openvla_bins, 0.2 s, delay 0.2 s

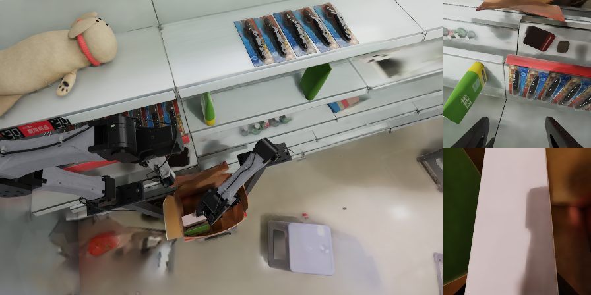R -85 365 1136, -60 51 61, -32 -86 39, 59. L -186 -3 647, 3 -5 100, -92 39 5, 61. Camera 816, 0 -39 -92

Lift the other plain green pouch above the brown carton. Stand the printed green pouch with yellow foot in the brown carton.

129 120 112 127 126 127 165 128 128 128 128 128 128 168
